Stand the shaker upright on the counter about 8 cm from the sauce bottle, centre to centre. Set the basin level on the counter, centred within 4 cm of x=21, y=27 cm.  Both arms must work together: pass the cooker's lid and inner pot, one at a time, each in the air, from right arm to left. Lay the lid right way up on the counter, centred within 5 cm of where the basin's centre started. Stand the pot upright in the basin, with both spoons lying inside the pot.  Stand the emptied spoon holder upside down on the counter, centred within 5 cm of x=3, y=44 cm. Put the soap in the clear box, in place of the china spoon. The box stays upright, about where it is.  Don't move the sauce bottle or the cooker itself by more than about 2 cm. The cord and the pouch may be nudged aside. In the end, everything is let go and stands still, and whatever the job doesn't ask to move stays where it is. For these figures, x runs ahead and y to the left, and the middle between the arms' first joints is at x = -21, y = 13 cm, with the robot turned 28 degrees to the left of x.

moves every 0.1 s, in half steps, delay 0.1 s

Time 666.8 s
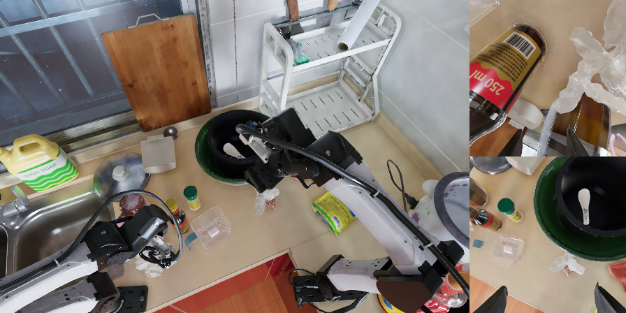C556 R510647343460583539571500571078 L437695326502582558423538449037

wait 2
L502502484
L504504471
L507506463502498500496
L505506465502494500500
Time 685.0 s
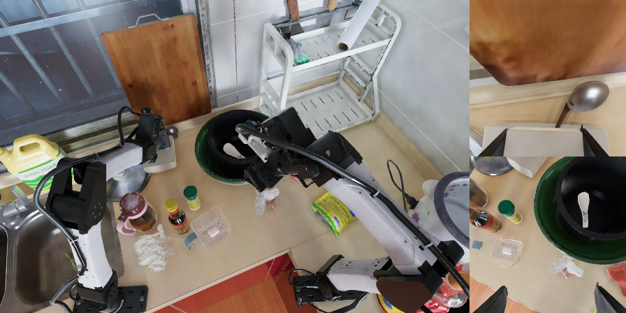C556 R509646344458581542568497573078 L422700409483566573597499523060

R469500496529458492500 L500448470526500511490
R469500492531454492500 L502440469526502511490
R467498492531454492500 L504428469528504512490
R464500489531452490500 L506416469532504512490
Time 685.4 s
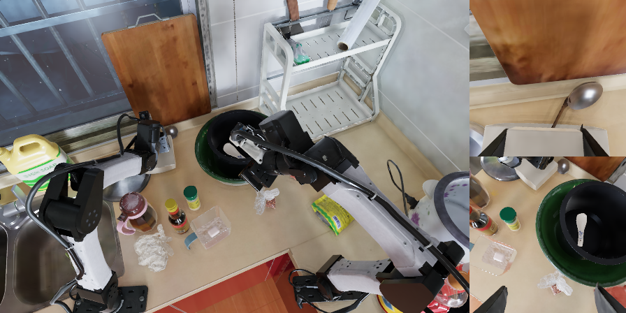C556 R505645346452574546553483583078 L422696406481557580597500523060

R462500487531450490500 L508408469532506510490
R462500487531450492500 L508408469528506510490
R462500485531450492500 L511404464525510509490
R461498483531448492500 L515396460525514507490
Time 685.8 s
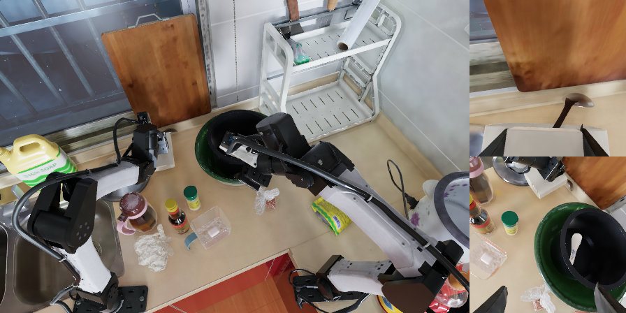C556 R500645347446569548537469587078 L423688403482547586598500521060

R461498483529448492500 L522388455521520505490
R461498483529448492500 L530386452517526504490
R469502482522460495500 L529416462510524503490
R468508484521462493500 L535426457508530501490
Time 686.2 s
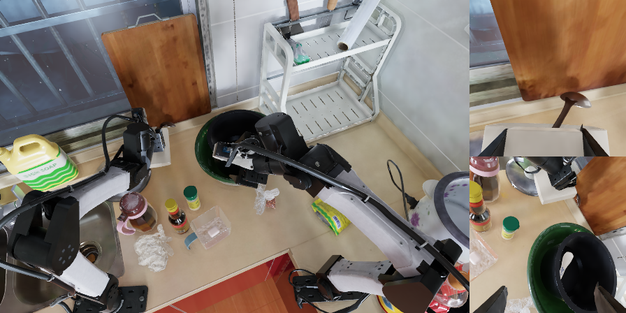C556 R495643347437563546515452586078 L425672397488539591599501513060

R466508486523460493500 L540430450506536501490
R470506486518466496500 L535436457508530501490
R466512484517462494500 L540426454512538498490
R462514487521458493500 L545430446508546501490
